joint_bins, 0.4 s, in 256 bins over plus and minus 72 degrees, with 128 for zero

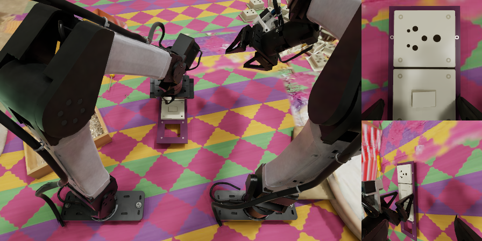R joints -13 95 77 -56 -38 2, 366 -169 171, 35 55 -76, -4 -80 -60, 75. L joints -32 101 57 -24 -14 -29, 345 23 42, 46 1 -89, 0 -100 -1, 87. Camera -86 1 565, 52 -1 -85, 0 -100 1

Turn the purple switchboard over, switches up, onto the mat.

128 128 128 128 128 128 210 128 123 135 116 128 128 242
